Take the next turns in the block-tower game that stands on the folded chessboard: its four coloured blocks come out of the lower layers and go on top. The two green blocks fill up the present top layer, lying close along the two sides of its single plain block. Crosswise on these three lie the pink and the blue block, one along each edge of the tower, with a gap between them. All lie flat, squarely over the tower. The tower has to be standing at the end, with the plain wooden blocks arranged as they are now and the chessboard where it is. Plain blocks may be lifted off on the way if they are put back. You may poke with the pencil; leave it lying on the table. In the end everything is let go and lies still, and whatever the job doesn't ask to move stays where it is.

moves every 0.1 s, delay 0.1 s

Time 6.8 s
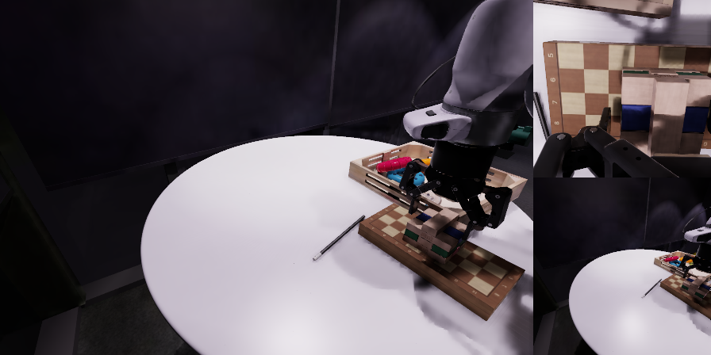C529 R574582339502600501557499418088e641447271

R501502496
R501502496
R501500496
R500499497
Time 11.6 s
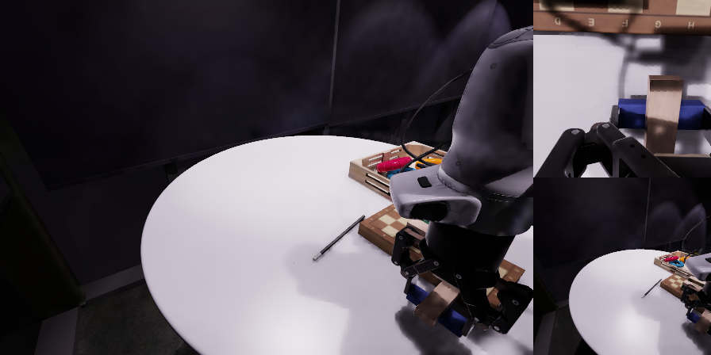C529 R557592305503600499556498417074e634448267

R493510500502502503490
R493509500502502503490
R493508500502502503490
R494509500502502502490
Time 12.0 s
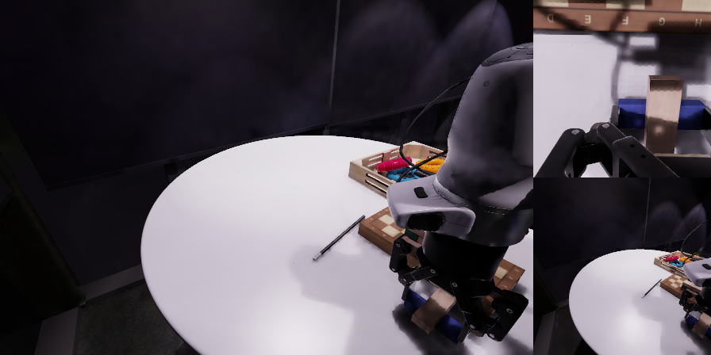C529 R557595305503600499556498417074e632449269

R494510500502502502490
R494508500502502502490
R494506501502502502490
R494503501502502502490
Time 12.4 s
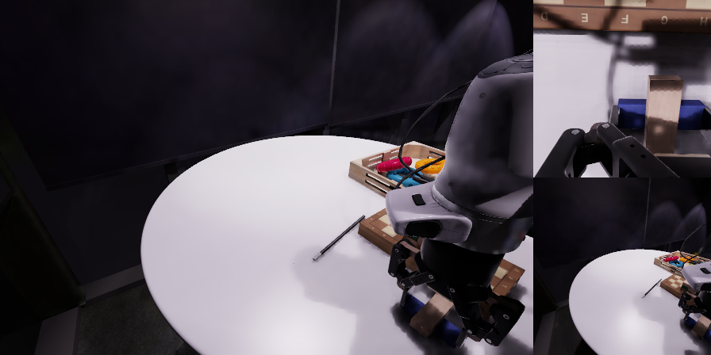C529 R557597305503600499556497417074e630449270

R494502501502502502490
R494502501502502502490
R494502501502502502490
R495501500
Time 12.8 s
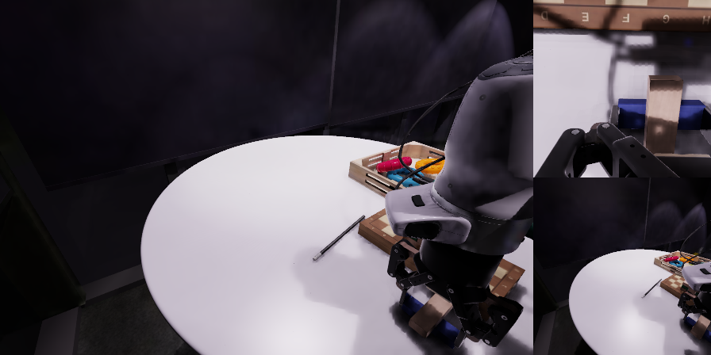C529 R556597305502600499556498417074e630449270

R497501500
hold
hold
hold
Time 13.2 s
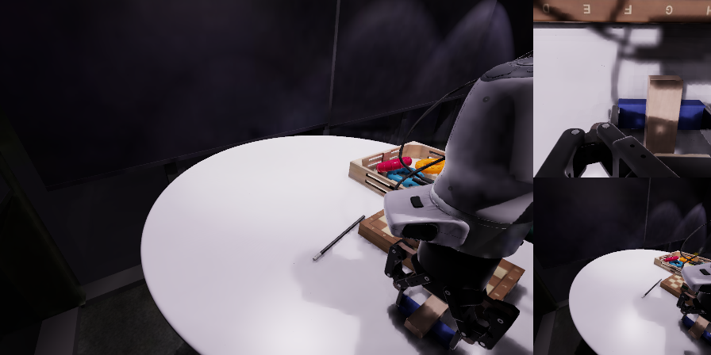C529 R555597305501600500555500416074e629450270

hold
hold
hold
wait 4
R502501500500500500514
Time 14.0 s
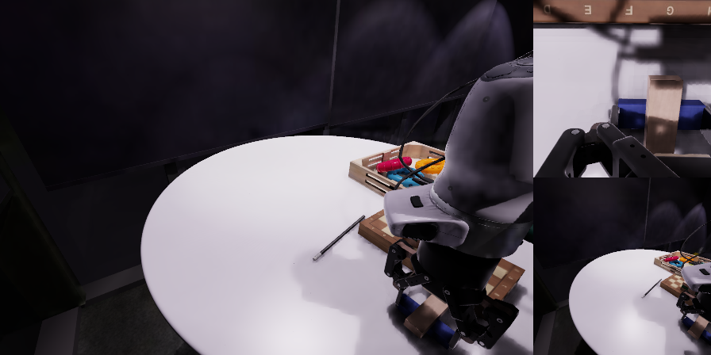C529 R555597305501600501555500416074e629450270

R502501500500500500514
R502501500500500500514
R500499500500500500506
R498498500
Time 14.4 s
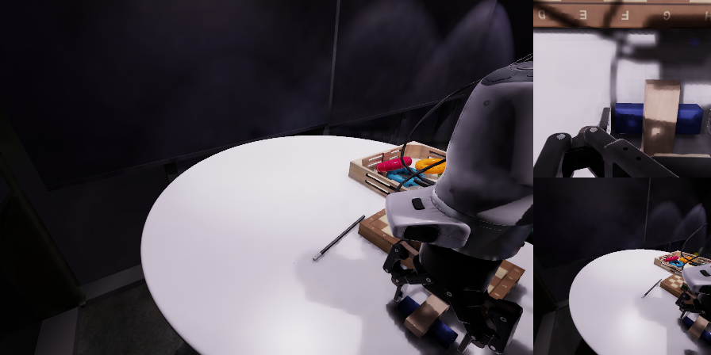C529 R556598305501600500555499416088e629450270

R497497500
R497497500
R497497500
R498497500
R498497500
R498497500
R499488500
R499478499
R502459501499508500500
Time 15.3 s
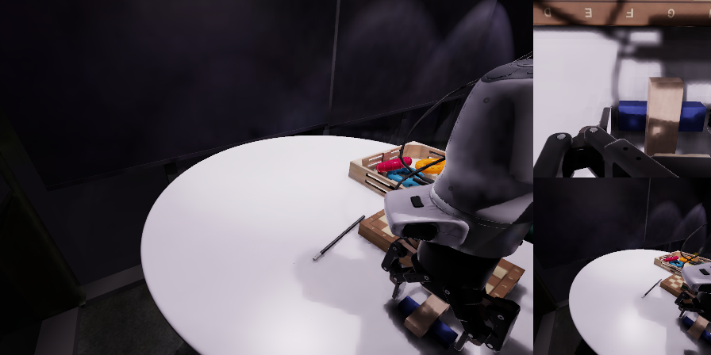C529 R555597305500600501555501416088e630449269

R506442503499516499500
R512432509499524499500
R516428514498527499500
R524433523498529500500
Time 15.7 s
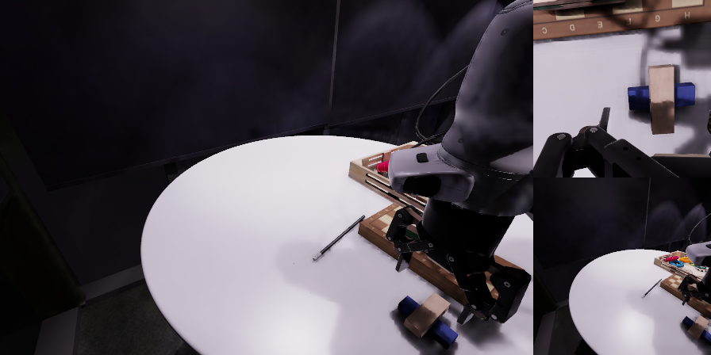C529 R554583308500600502542502409088e639447264

R528440531497530500500
R531458535497527499500
R531473537497525499500
R527485534497522499500
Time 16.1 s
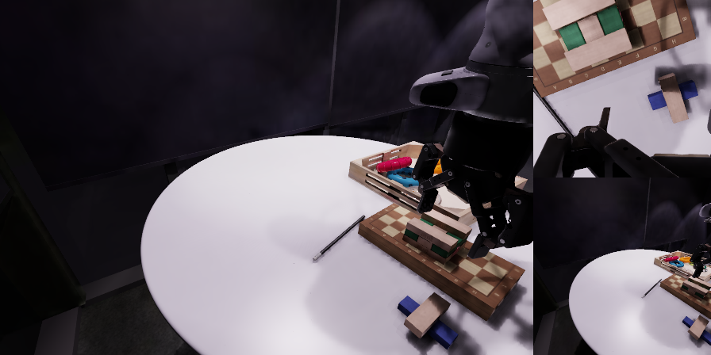C529 R561565318500600503516503401088e651445259

R526499533497521499500
R525509533497520499500
R524515532497519498500
R519525528497519498500
